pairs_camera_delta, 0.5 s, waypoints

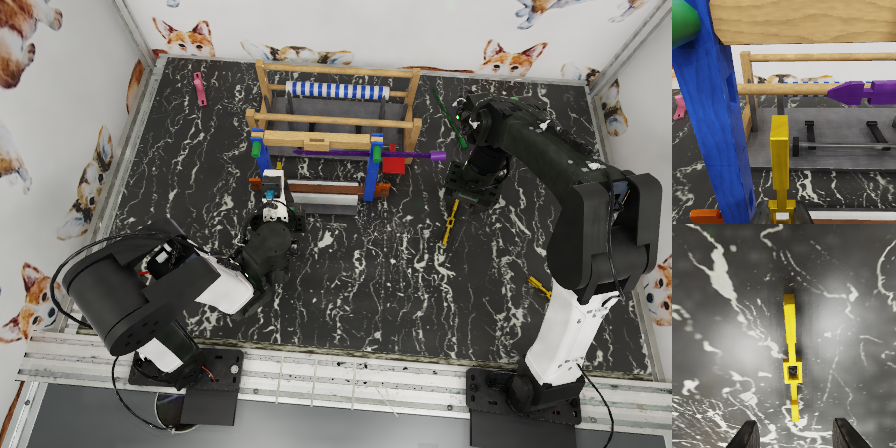R 251 -34 821, -8 54 84, 93 35 -14, 39. L -104 -76 770, 2 -87 49, 100 3 1, 13. Camera 801, 1 -40 -92

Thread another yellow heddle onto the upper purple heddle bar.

R: position x=+0 y=+0 z=+3 rotation rx=+0.2 ry=-0.1 rz=+0.0 | L: position x=+1 y=-4 z=-2 rotation rx=+0.5 ry=+0.5 rz=-0.1 grip=-13
